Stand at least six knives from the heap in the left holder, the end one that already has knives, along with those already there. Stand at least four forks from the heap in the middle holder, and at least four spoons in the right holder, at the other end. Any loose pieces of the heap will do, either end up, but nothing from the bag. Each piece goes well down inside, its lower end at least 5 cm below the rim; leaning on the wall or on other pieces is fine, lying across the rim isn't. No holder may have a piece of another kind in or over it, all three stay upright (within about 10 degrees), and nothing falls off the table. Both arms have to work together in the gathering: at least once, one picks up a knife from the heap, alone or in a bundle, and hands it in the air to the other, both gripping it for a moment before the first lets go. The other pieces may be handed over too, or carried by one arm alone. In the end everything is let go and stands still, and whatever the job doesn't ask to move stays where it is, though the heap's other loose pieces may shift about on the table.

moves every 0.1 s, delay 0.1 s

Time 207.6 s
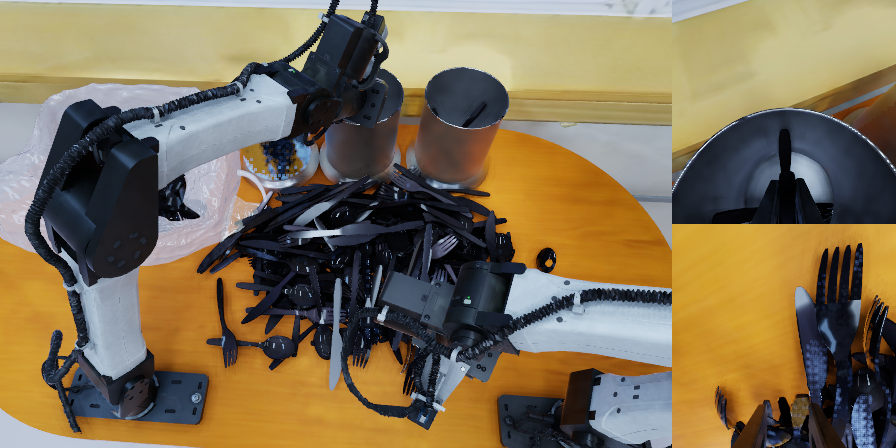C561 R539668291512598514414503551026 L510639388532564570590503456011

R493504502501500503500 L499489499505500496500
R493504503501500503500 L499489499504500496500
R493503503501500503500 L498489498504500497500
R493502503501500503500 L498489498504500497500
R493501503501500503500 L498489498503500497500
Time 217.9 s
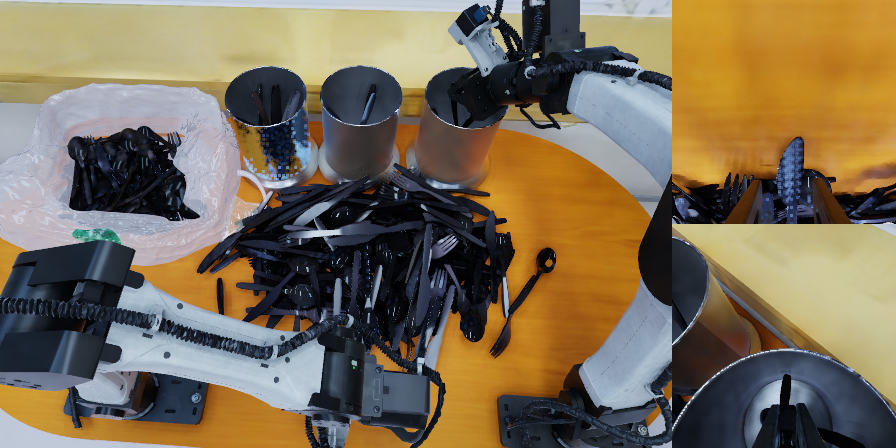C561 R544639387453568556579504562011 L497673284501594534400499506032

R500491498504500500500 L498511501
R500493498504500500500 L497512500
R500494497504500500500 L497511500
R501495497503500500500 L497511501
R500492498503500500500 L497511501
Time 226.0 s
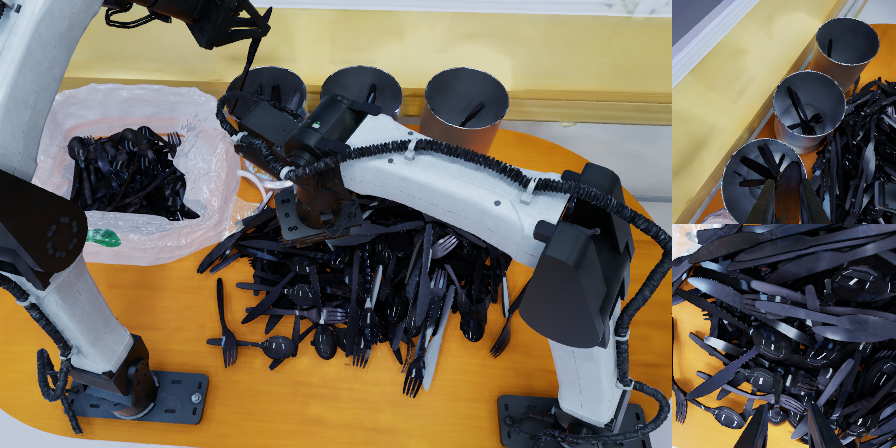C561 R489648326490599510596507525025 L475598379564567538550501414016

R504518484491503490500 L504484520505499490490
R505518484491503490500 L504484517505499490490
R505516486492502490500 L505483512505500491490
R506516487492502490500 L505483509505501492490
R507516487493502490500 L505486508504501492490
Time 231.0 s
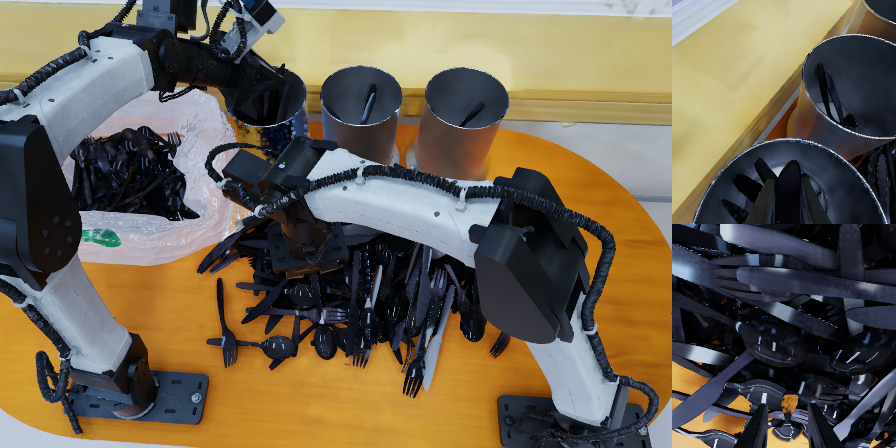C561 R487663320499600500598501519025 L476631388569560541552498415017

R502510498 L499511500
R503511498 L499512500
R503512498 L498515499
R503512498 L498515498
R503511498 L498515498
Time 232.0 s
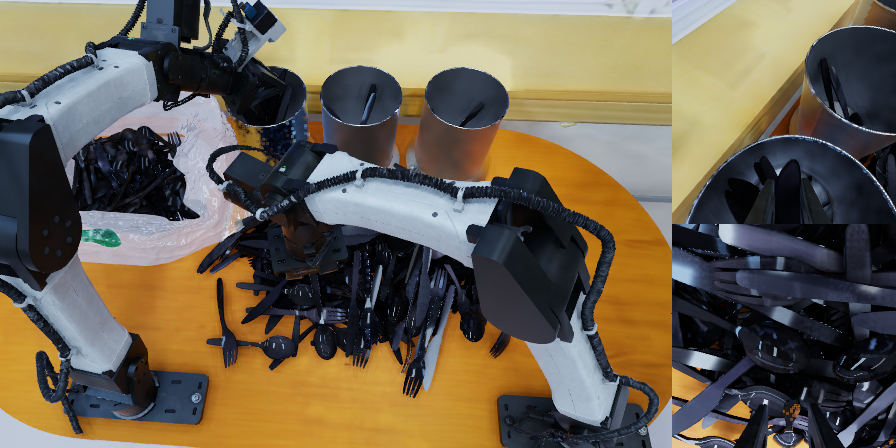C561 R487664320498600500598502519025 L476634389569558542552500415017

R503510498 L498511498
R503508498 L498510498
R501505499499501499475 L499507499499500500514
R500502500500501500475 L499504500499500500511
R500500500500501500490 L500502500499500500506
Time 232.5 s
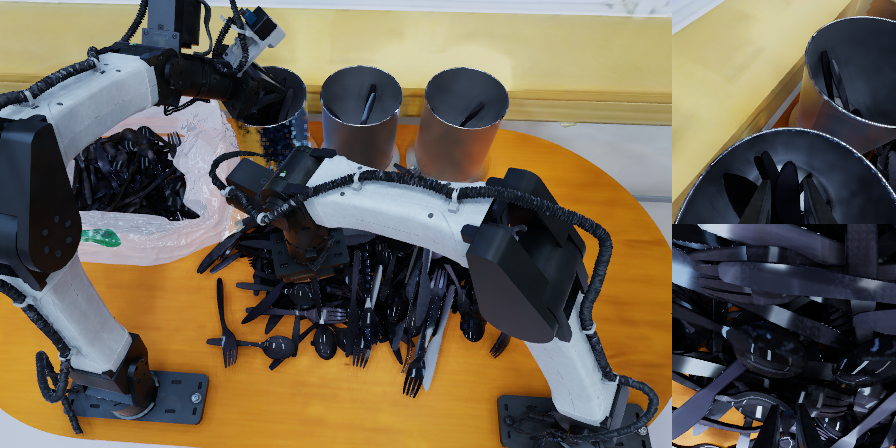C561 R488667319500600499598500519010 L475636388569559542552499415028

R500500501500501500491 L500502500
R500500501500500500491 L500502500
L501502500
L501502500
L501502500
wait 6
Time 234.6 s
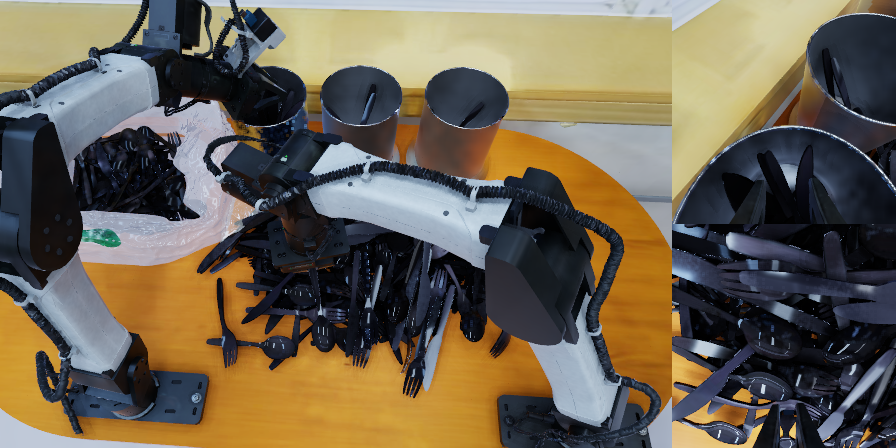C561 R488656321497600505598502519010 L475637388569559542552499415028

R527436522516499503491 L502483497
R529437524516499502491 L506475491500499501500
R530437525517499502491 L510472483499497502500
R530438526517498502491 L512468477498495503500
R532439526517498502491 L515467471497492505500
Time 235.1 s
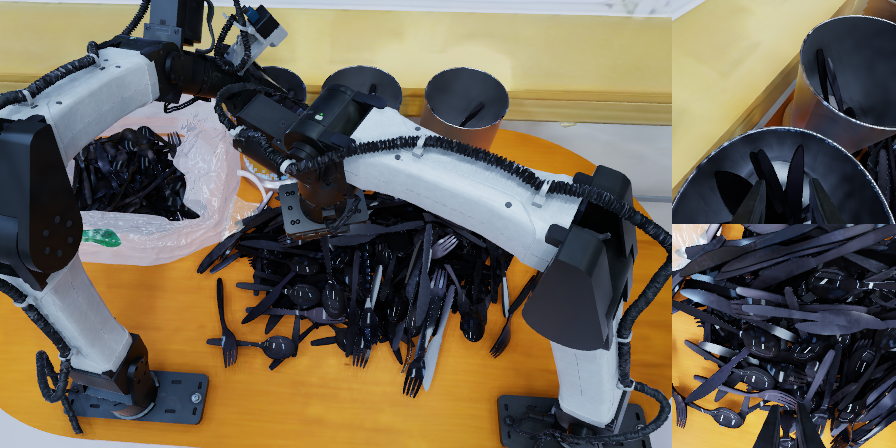C561 R494640329494598518598503519010 L478634384568563539553495415028

R533439526517498502491 L515470468496489506500
R533439526517498502491 L514478467494487508500
R533440526518498502491 L512487467493486509500
R534441526518498503491 L509493468492484509500
R534442525518499503491 L508495469493484509500
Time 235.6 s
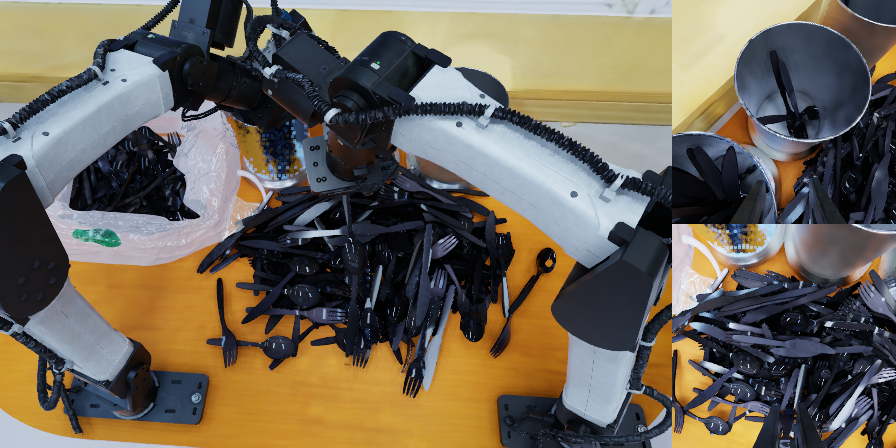C561 R502626339491594531598503521010 L487630371559572537560491421028

R534441527518499503491 L507496468493483509500
R534441528519499503491 L507498468493483509500
R535443527519498503491 L506499469493483509500
R536444527519498503491 L505500470493483509500
R533442529520498504491 L505499471494482509500
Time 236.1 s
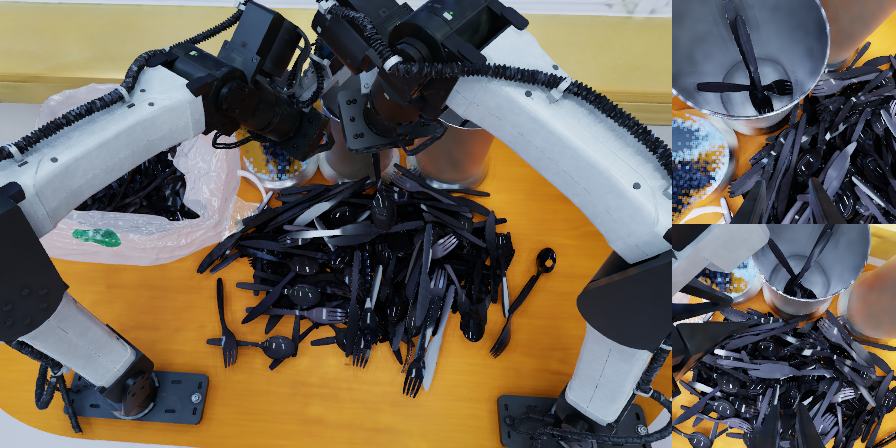C561 R512614348489590542598502522010 L495635357545583532571489430028

R531440531521498505491 L506498473495483509500
R531442532522498505491 L507501474494483509500
R532443532522498505491 L507506474494483510500
R531443531523498506491 L507512475492482511500
R530445532521497506491 L506517474492483512500
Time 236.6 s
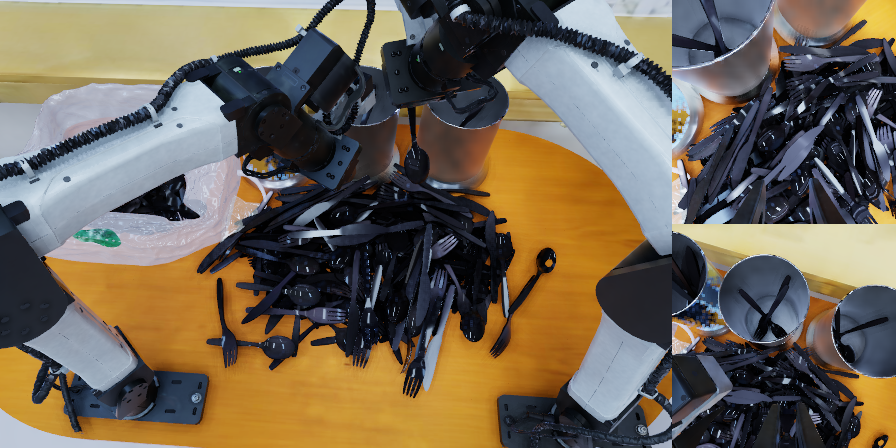C561 R524605361488583554598500521010 L502636344533590528581489442028

R529447532519496506491 L506517474492483512500
R528450532517496506491 L505516474492483511500
R527459533514496505491 L506516474492483511500
R525473535511496503491 L506516474492483512500
R522485536508496502491 L505516475493485512500
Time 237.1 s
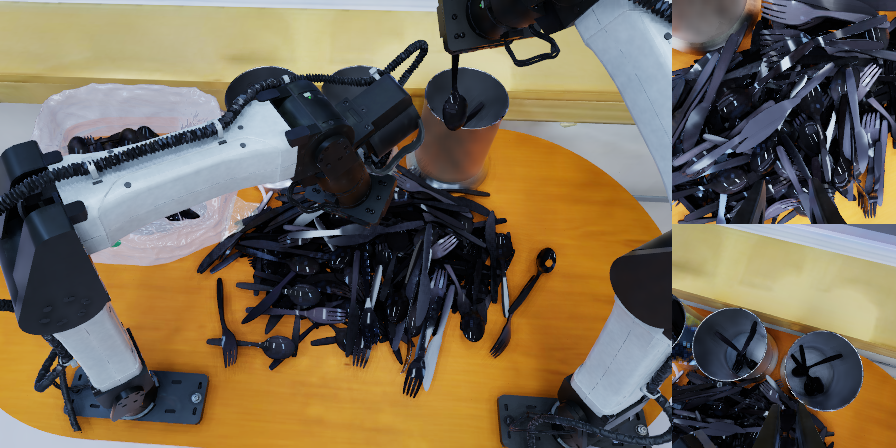C561 R538594373486576564598501521010 L509643331519596519590491456028

R513489526507496501491 L500511483496488510500
R510490522507495502491 L497509486497489509500
R507488518509495503491 L496508488498490509500
R509489519509497503491 L498508488498491508500
R509494519508498502491 L498509488498493508500
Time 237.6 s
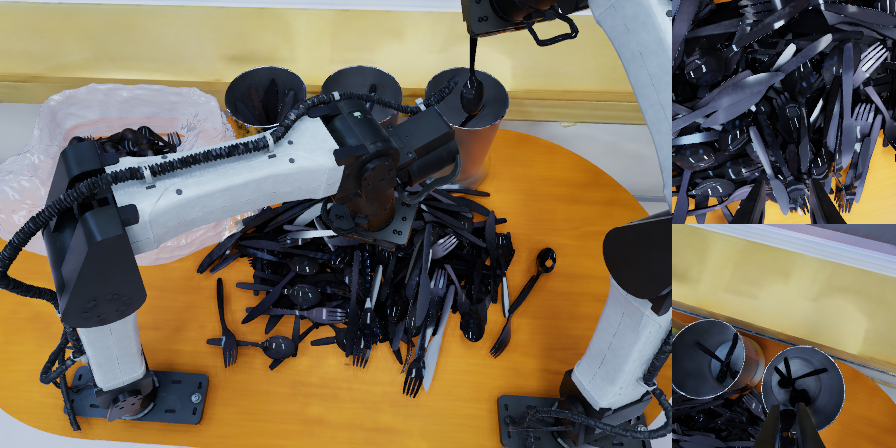C561 R544598381485576563597501522010 L513648324511599513594494467028

R507492516508498502491 L496507491499494508500
R504490513508497502491 L495504495500496507500
R503490511508498501491 L495503495500497506500
R503490510507498501491 L495503495500497506500
R503491510507498501491 L496504494500497506500
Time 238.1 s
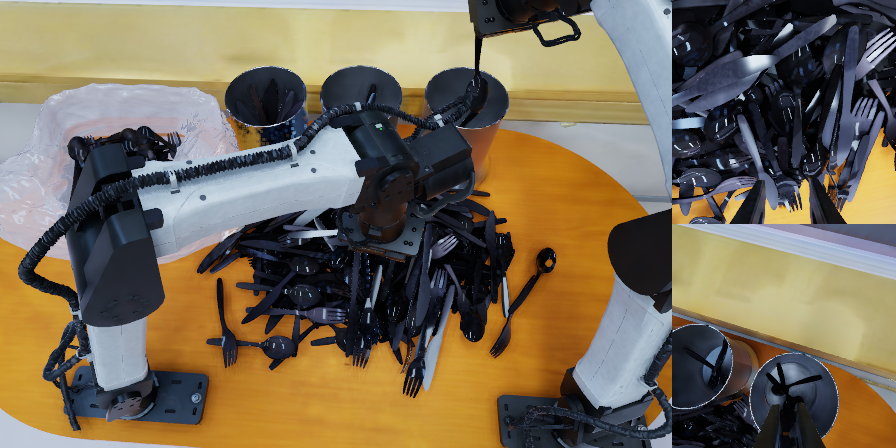C561 R546601383484576563597501523010 L514650322507599511596496472028

R505490511508498502491 L496505493499498506500
R505493511507499502491 L496506492499498507500
R504490509507499502491 L495504494499498506500
R502483507508499502491 L495502495500499505500
R501482506509499501491 L493501496500499505500
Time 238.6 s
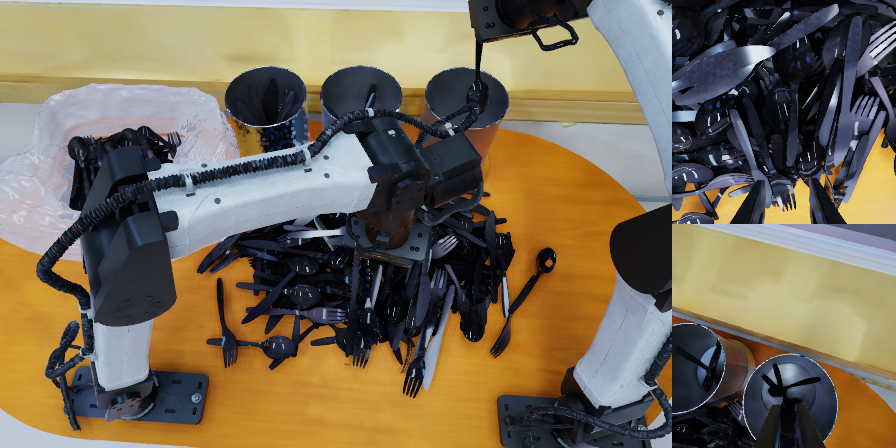C561 R547604385484577562597502523010 L515651320505599509597498475028

R502483505508499501491 L493500497500500505500
R502483505508499501491 L493501497500500505500
R502481504508499501491 L493501498500500505500
R502483503507499501491 L494502498500500504500
R502485501506499501491 L495501499501500503500
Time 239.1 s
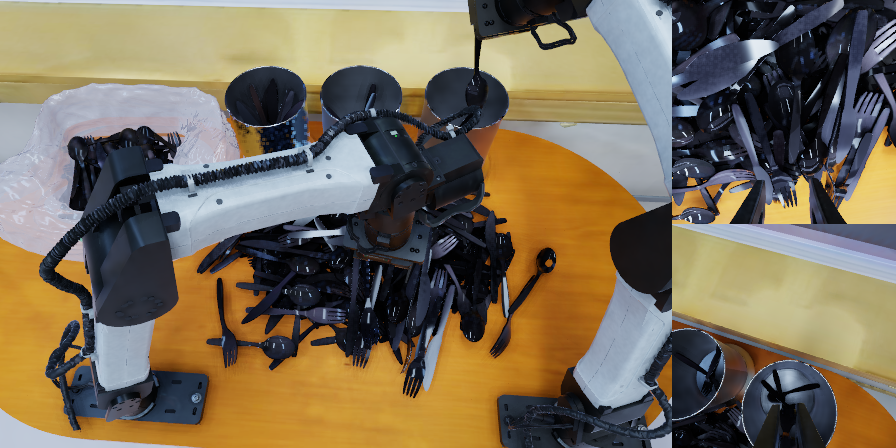C561 R547603387483575565597501524010 L514651319502600508597500475028

R501487498504499501491 L497500501
R501488497503500501491 L498500502
R500492497 L498500503
R500496499 L499500503
hold
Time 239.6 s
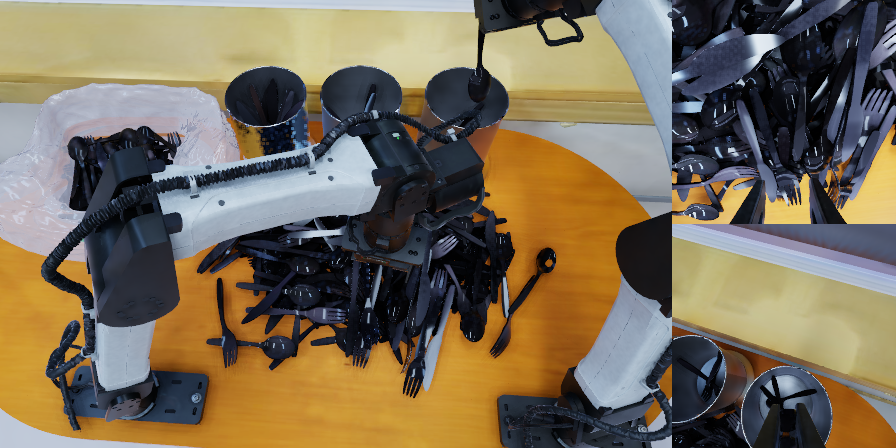C561 R547600386482572567597501524010 L513651319501600509597501475028

hold
hold
hold
hold
R500511500500500500509 L500506500498500500500
R500522501 L500512500496500501500
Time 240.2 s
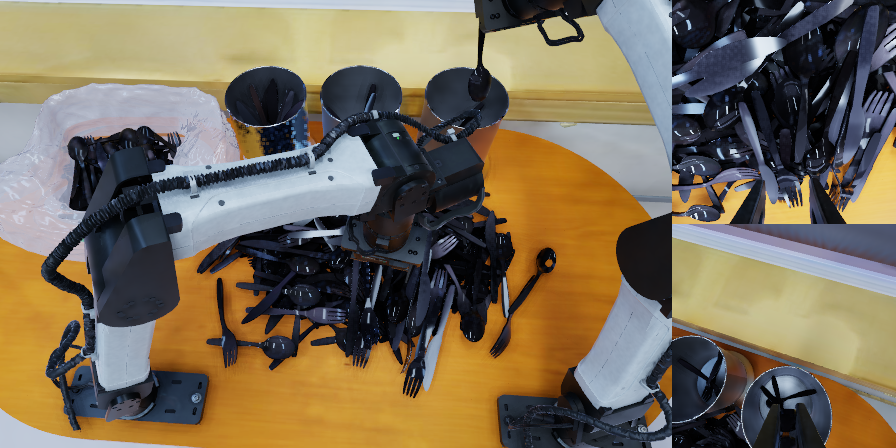C561 R547600387482572567597501524010 L513651319501600510597502475028

R500536501 L500518499494500501500
R500541503 L500524497492500501500
R500535505 L500523497491500501500
R499532506504500502500 L500523498492501500500
R499531507505500502500 L502523497493501499500
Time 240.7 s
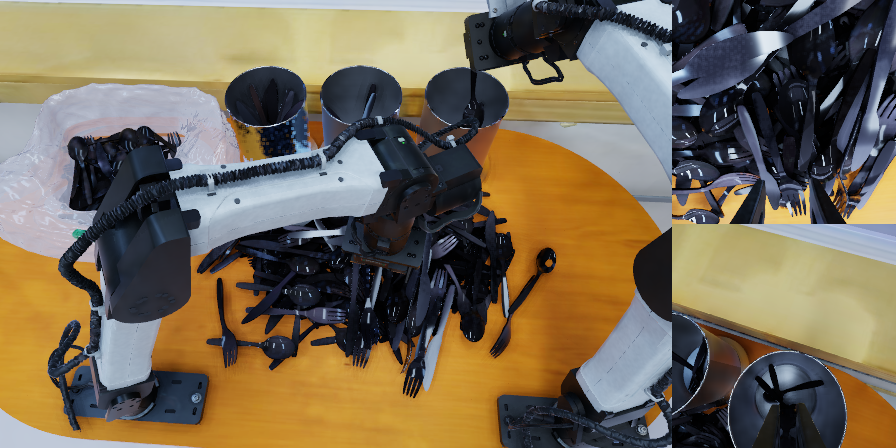C561 R548617385483575564597501524010 L512657320497600506597504476028

R499529506505500502500 L502521497494501498500
R499528507505500501500 L503520497494502498500
R499524507505500501500 L503518498495502498500
R499520505505500501500 L503517498496502498500
R500513504504500501500 L502514497496502498500
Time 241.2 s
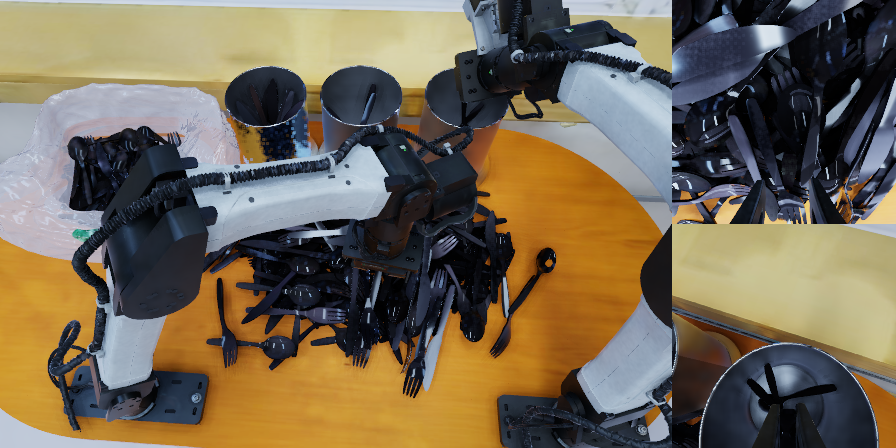C561 R548631386483574565597501525010 L512661319496600503597504477028

R500510503504500501500 L502513497496502498500
R500509503503500501500 L502513498496502498500
R501511501 L501513497496502499500
R501512500 L501513497496502499500
R501511500 L501512497496502499500
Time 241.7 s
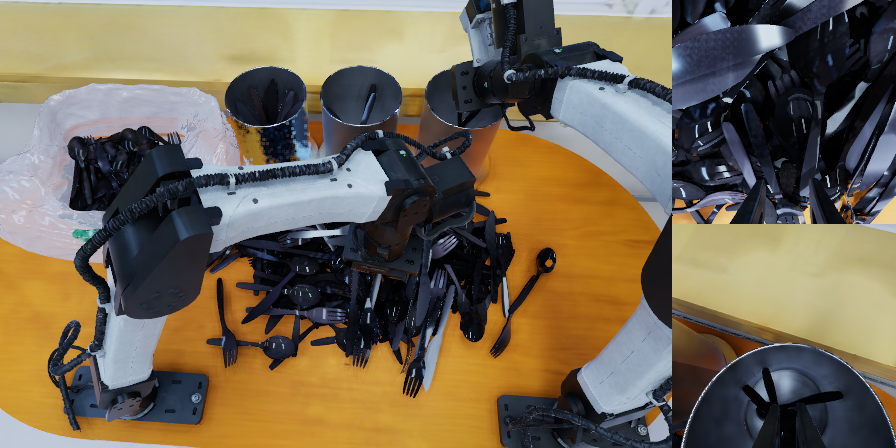C561 R547634387482572567597501525010 L513663319497600503597504477028

R501512499 L501512497496502499500
R501512499 L501513497496502499500
R501512499 L500513497496502499500
R501512499 L500513497496502499500
R501511499 L500512497496502498500
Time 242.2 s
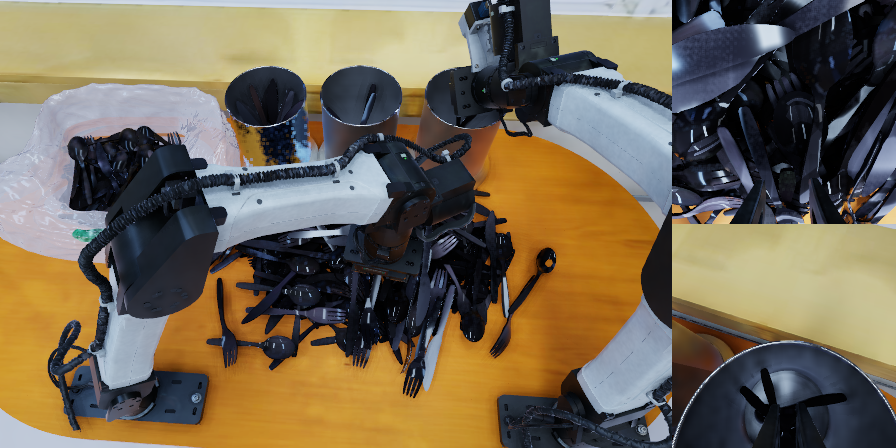C561 R547636387482571568597501525010 L513665319497600503597504477028

R501511498 L501511497496502498500
R501510498 L501509497496502499500
R501509498 L501507498497502498500
R501509498 L501507498497502498500
R501509498 L501507498497502498500
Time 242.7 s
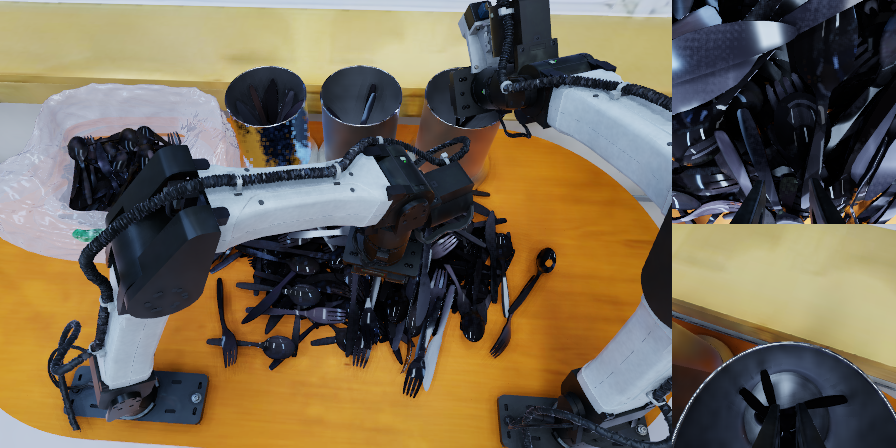C561 R547637387482571568597501525010 L513666319497600503597504477028

R501508498 L501505498497502499500
R501506499499500500515 L501503498498502499473
R501504500500500500515 L501502499498501500473
R500502500500500500509 L500502499499501500490
L499502500500500500491
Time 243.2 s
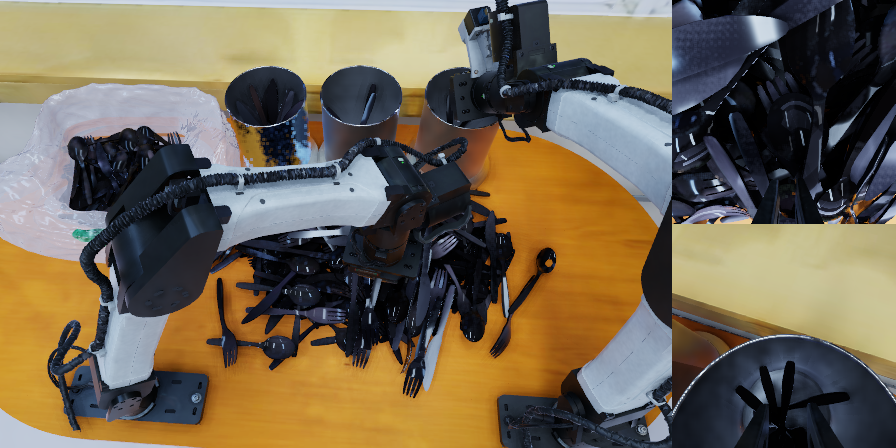C561 R548639386482572567597501525024 L513667319498600500597502475011

L499501500500500500491
L499500500500500500491
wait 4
R499492499 L499494500
R499483497 L498489500
R495472488499497498500 L496478502502500500491
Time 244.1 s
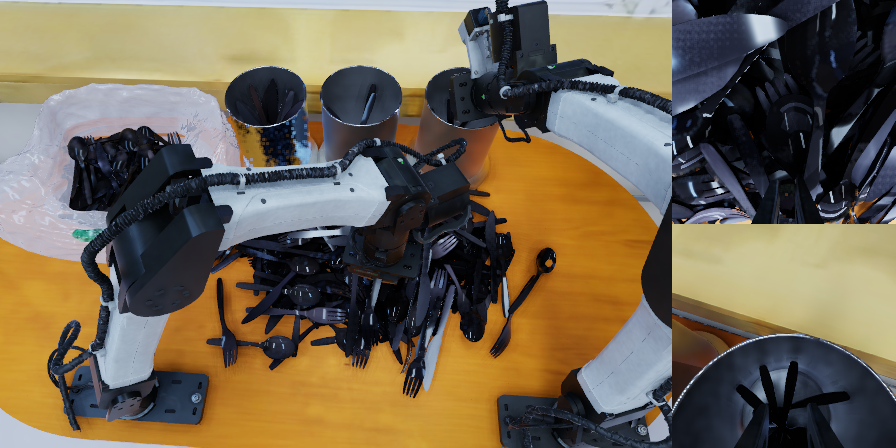C561 R548639386482572567597501525024 L513668319499600500597501475011

R492461478498494497500 L494467504504501499491
R489462469497489494500 L491453509508503497491
R487468463495484492500 L489440513513505493491
R487481466494485492500 L491439515514505492491
R488491466492484492500 L489438518516505492491
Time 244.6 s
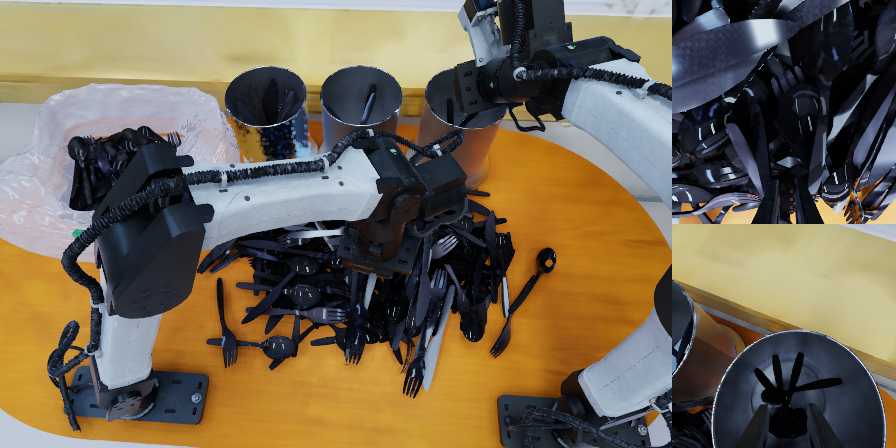C561 R545628380479574564594497534024 L511658320503600505596499472011

R489495465492484491500 L485444519516506494491
R488493464493484492500 L484447520517506495491
R487490463494483492500 L484443523518506493491
R487490463495483492500 L483441524519506493491
R488491465495483492500 L483444524519506493491
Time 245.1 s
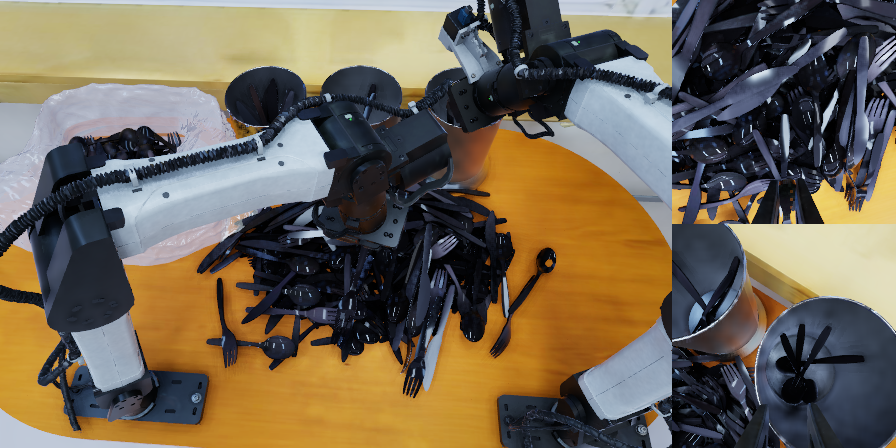C561 R541629370476581554586492550024 L508643327512598519593496464011

R488494464494483492500 L484444525519506493491
R488496463494483492500 L485443525520507492491
R489496464494483493500 L486444525519506493491
R489497463494483492500 L489441527520506491491
R490499463493483492500 L492439530521506490491
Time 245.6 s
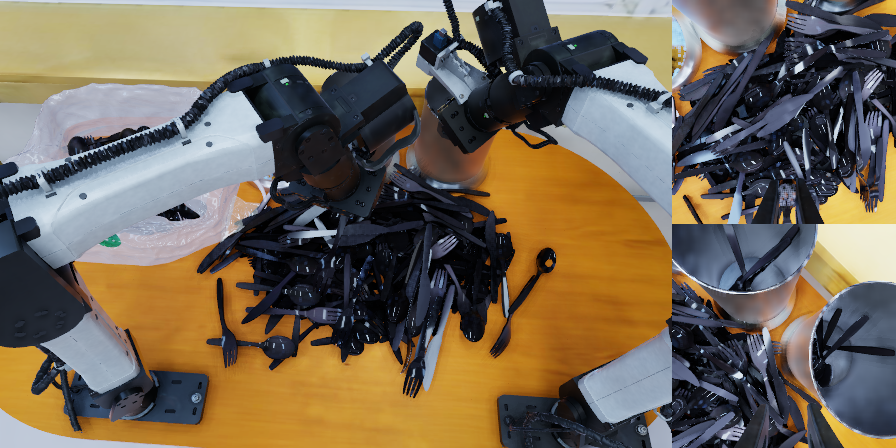C561 R537629360474586544574489566024 L501631334518593531590497457011

R491500463493483492500 L495437531522506488491
R492501463493483492500 L497432533523507487491
R492501462493483492500 L498429534524507486491
R492501462493484492500 L500429534524507486491
R492503461493483492500 L501429534524507485491
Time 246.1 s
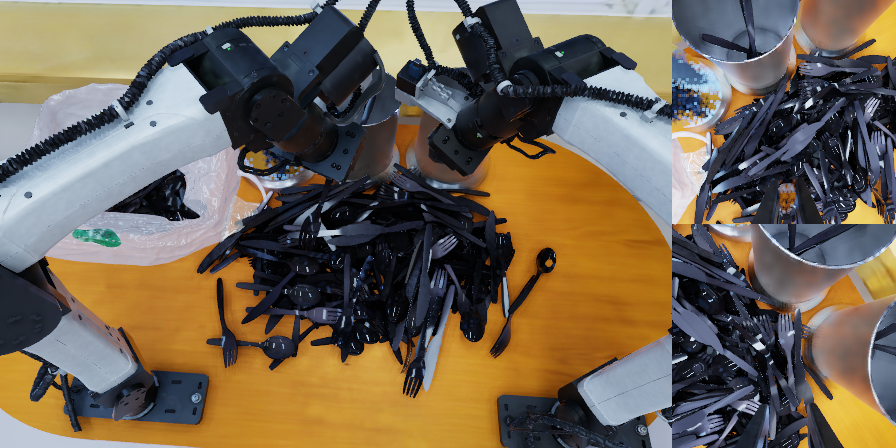C561 R532631350474591534559487580024 L498618345527586544586499450011

R494505461492483491500 L503429534524508485491
R496505462492484491500 L505429532523508485491
R496508461492484491500 L508428533523508484491
R497509460491484490500 L512428534523509484491
R498510460491484490500 L513432534522509485491
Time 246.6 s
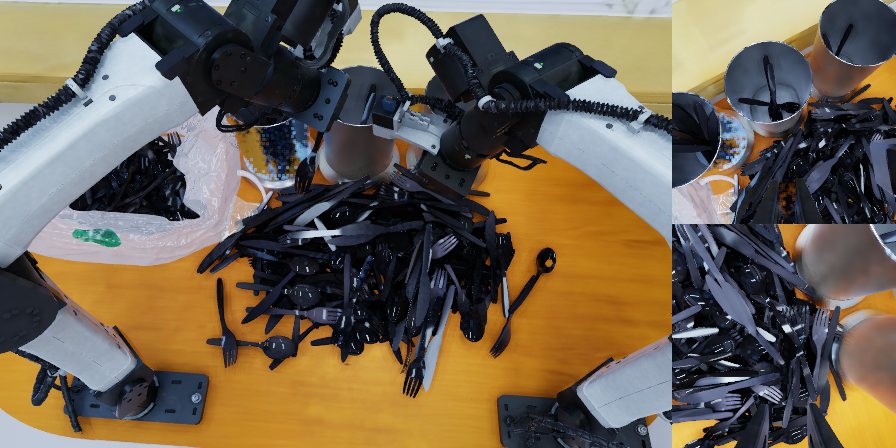C561 R527633340475594524542488590024 L497605358537574556583501444011

R499513458490483489500 L518439537518507487491
R499516456490482488500 L522448541514506490491
R502515461491485488500 L522459535511505492491
R503516461491485487500 L522471533508504493491
R504517463491485487500 L521478530506503494491
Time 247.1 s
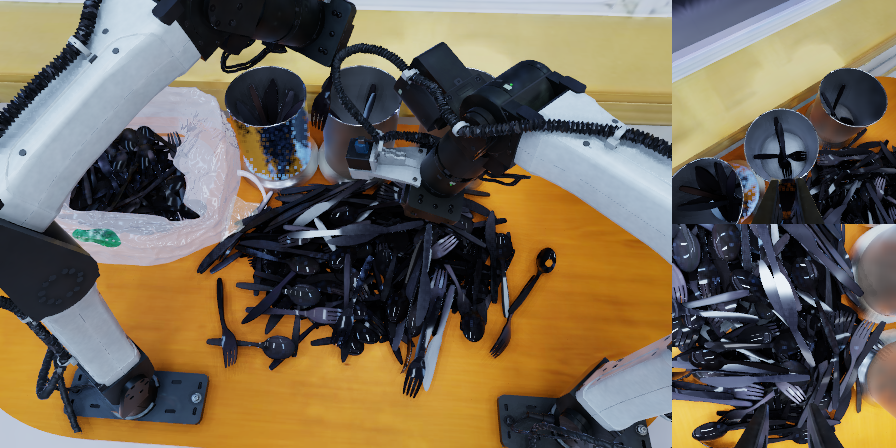C561 R522636330478596515522490597024 L502594372545565562580502440011

R505518464491486487500 L521479530506502494491
R507518467491487486500 L517488526505502495491
R509517472491489487500 L513493519504502496491
R510517475492491487500 L511492515504501496491
R511518478492492487500 L512486514506501495491
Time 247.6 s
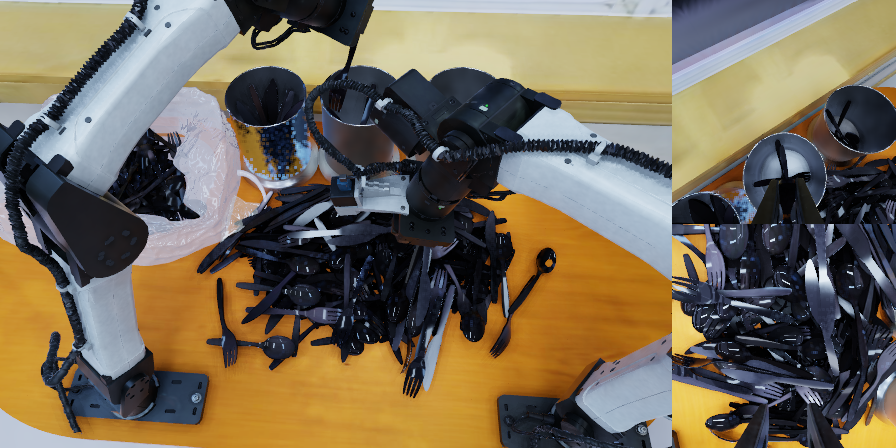C561 R519639322481598509507493599024 L507598382545566561579501439011

R511517479492493487500 L511483513507501494491
R513515483493495488500 L509479510507501494491
R513514484493496488500 L509478511507501493491
R513513484494496489500 L509479512508501493491
R513514483493496488500 L509481512508501493491
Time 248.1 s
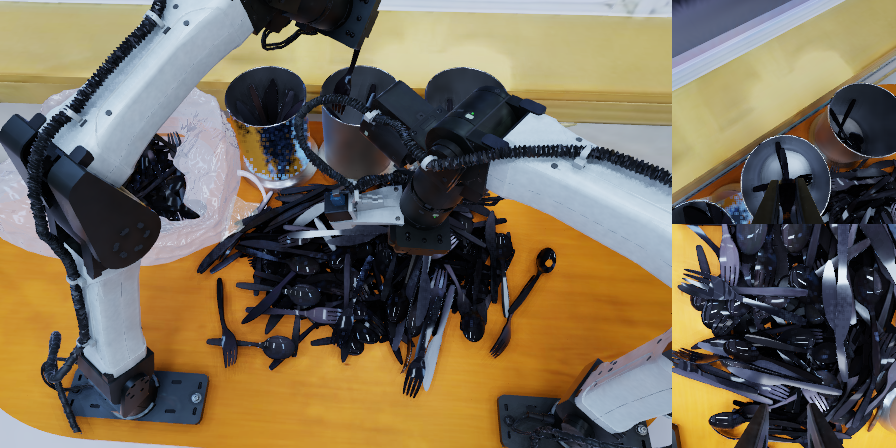C561 R518640320483598506502494600024 L508601384545567560579501439011

R513515482493495488500 L510481512508501493491
R513515483493495488500 L510485512507501493491
R514514484494496489500 L509487510506501494491
R514512486494497489500 L508488509506501495491
R515511487494498489500 L508487508505501495491
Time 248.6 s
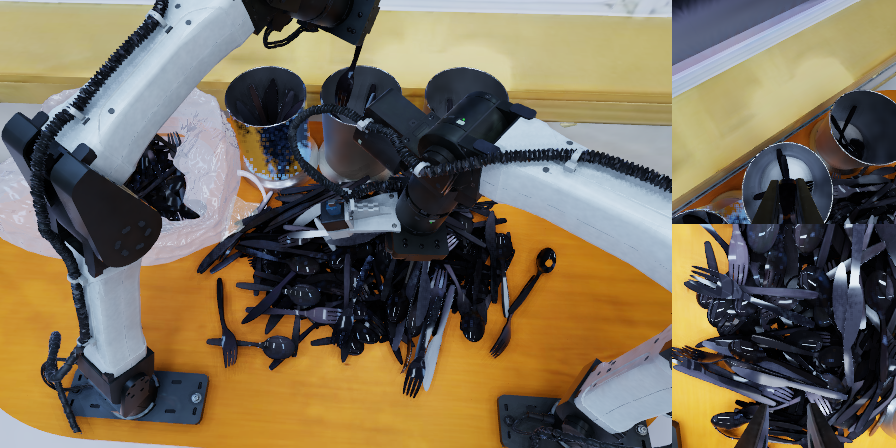C561 R518642318485599504498495600024 L509600385546565561579501439011

R514510488495498490500 L508487507505501495491
R514510488495498490500 L508486507505501495491
R513509489495498491500 L507484507506501494491
R511506491496499493500 L506484506506501495491
R508503493497500495500 L505486504505500496491
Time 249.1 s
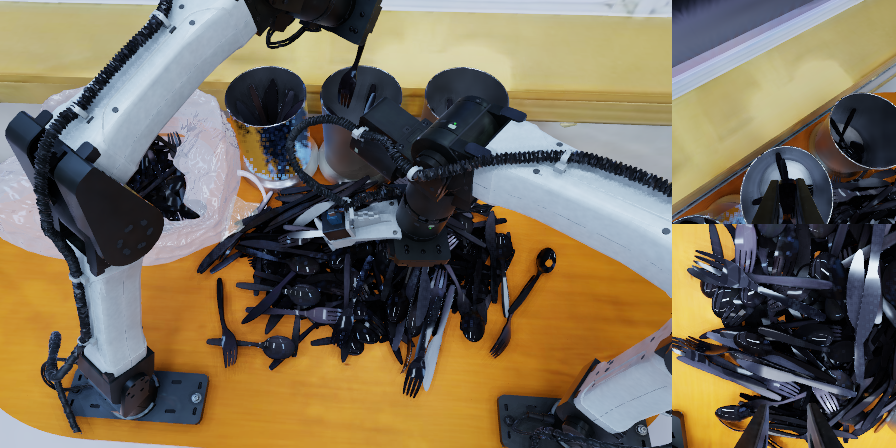C561 R520644316491600501497499600024 L510599387548562562579501439011

R505501496498500498500 L502491502503500497491
R502501498 L501493500
L500496499
L499497498
L499498498
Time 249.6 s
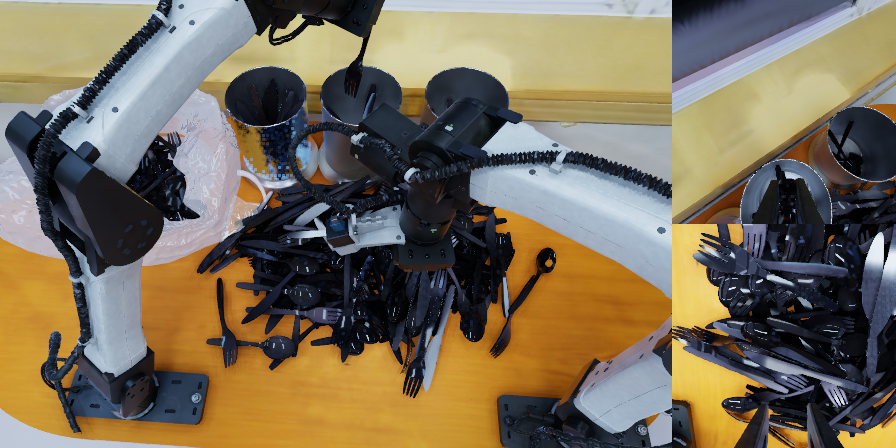C561 R522644315494600499496501600024 L511597388549559564579501438011

L499499498
L499499498
L499499498
L499499498
L499499498
L499499498
L499499498
L499499498
L499499498
L499498498
L499497499
L499496499
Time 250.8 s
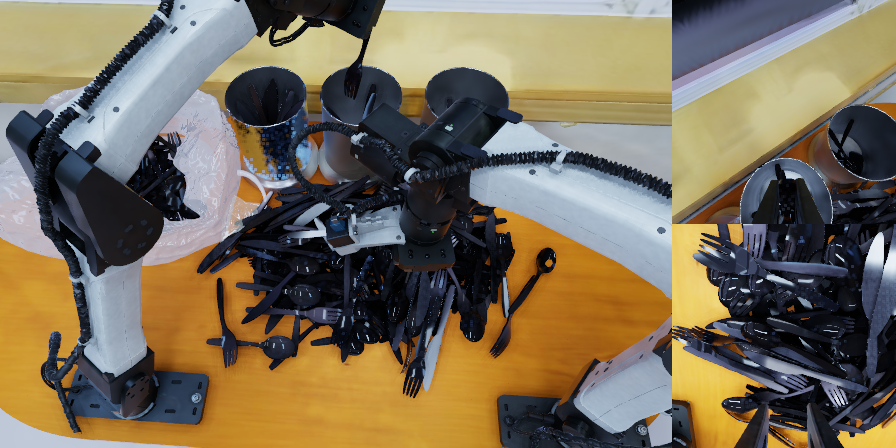C561 R522644315494600499496501600024 L511598388549560563579501438011

L499496498
L498507499500500500509
L498518499
L499531501
L501537505
L503531507504499497500
L504527509505499496500
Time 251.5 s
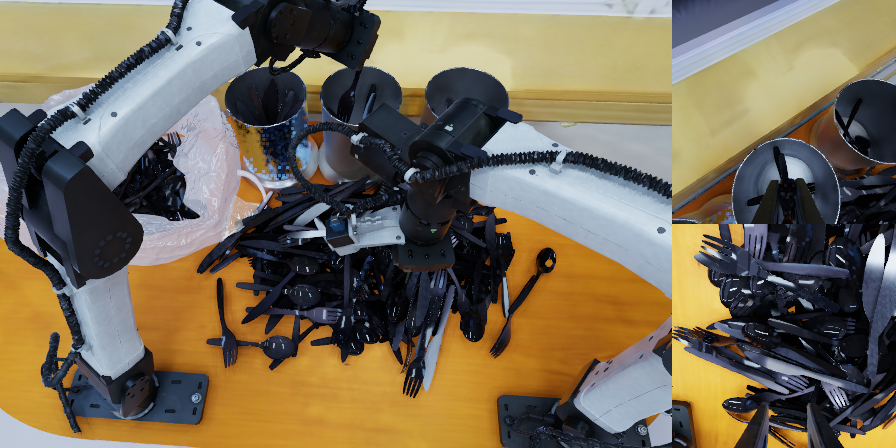C561 R521644315493600499496501600024 L509614385546565560579501438011

L504524510506499495500
L504520509506499495500
L504523509506499496500
L504526509506499496500
L504515509506499496500
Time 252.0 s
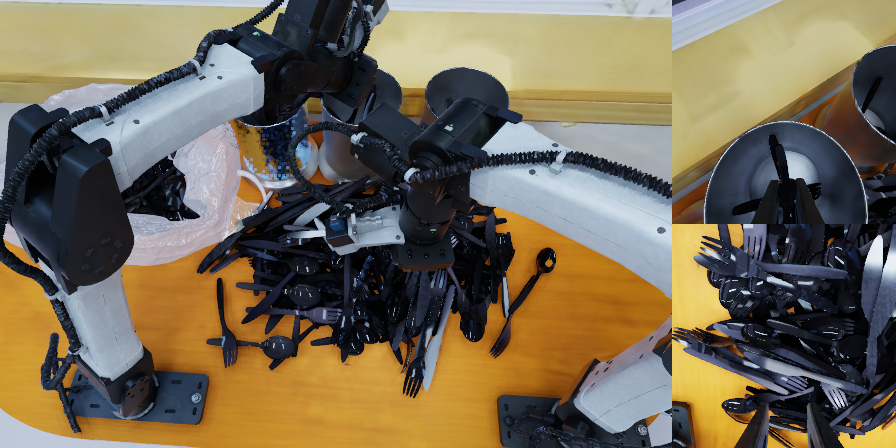C561 R521644315493600499496501600024 L509629385547564561579501438011

L503511508505499496500
L504507509506499496500
L503510508504500497500
L502511507503499498500
L502506507503499498500
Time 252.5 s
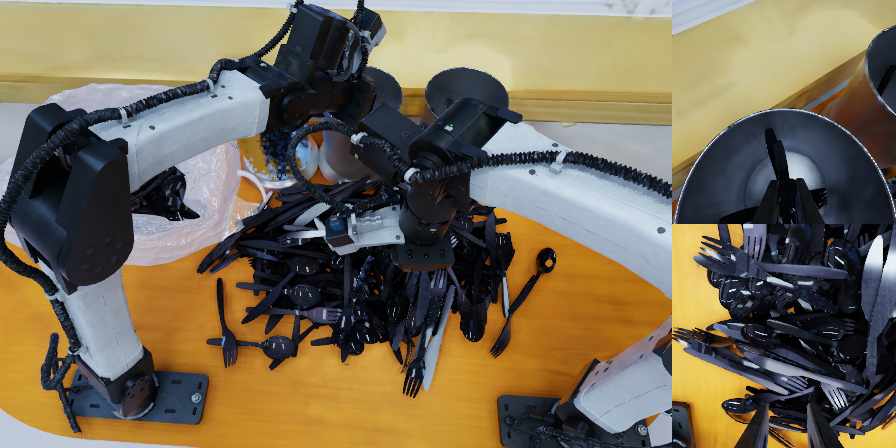C561 R521644315493600499496501600024 L510635386548562562579501438011

L502506506
L501506505
L501505505
L501505505
L501506505
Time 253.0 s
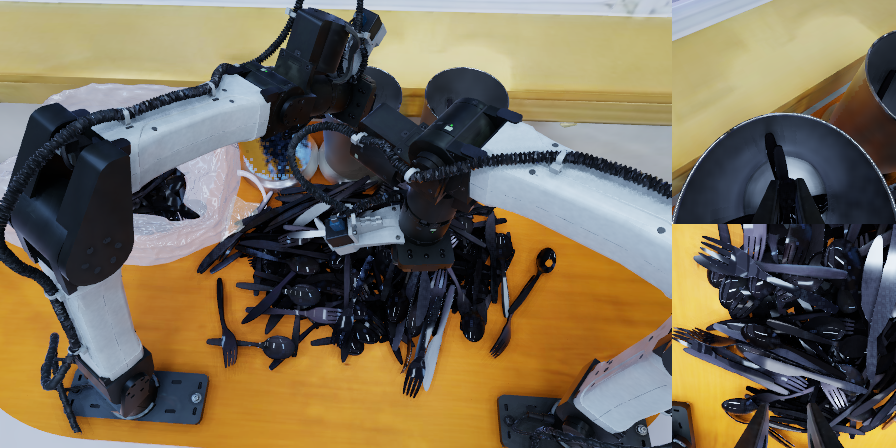C561 R521644315493600499496501600024 L510635386549559564579501438011

L500507504
L500508503
L499509502499500501516
L499509502498500501516
L499509502498500501510
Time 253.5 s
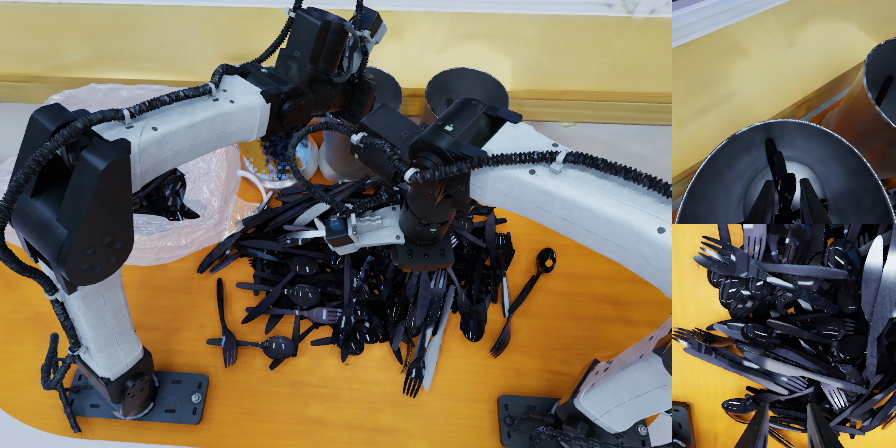C561 R521644315493600499496501600024 L510634387550558564579501439026

L500508501
L500506500
L501502500
R497498502 L499492499
R493497504 L498483498
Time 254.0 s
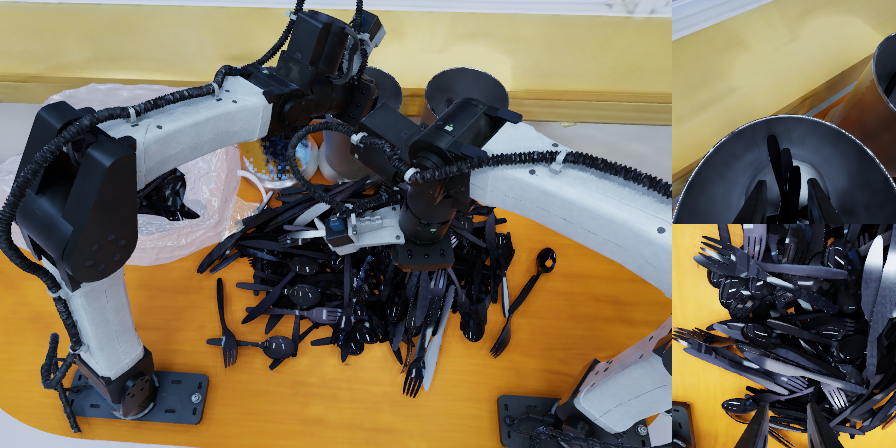C561 R521644315493600499496501600024 L510636387549559564579501439026

R486496508500500499500 L492470495499500501500
R481493513 L486457492
R483491511 L486454492
R485492508500500498500 L478449487500499500500
R486493507 L473444483500499500500
